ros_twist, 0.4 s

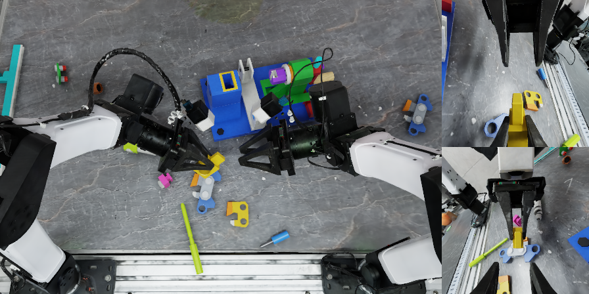R 227 -52 102, -11 95 -30, 83 -8 -55, 34. L 222 24 74, -30 -87 -40, -85 5 52, 17. Camera 3 6 815, 32 -1 -95, -1 -100 1

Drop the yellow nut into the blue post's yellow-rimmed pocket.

right_twist: {linear: {x: 0.000, y: 0.000, z: 0.000}, angular: {x: 0.00, y: 0.00, z: 0.00}}
right_gripper: {position: 0.035}
left_twist: {linear: {x: 0.000, y: -0.002, z: 0.001}, angular: {x: -0.01, y: 0.00, z: 0.01}}
left_gripper: {position: 0.000}
